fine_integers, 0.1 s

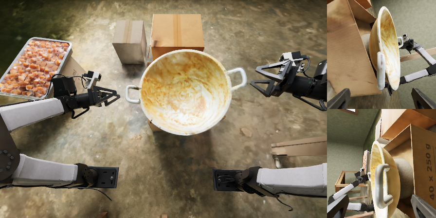R 368 -329 365, 50 81 -32, 4 -39 -92, 92. L 332 219 275, 29 -95 -13, -27 -21 94, 92. Camera 93 2 762, 34 2 -94, 2 -100 -1
36791,-32887,36492,-19062,3031,-5368,9200,33205,21877,27527,17201,-279,4590,9200

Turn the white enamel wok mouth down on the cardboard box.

37403,-31415,36148,-19132,2641,-4880,7952,33745,19960,27225,17142,-777,4148,7970
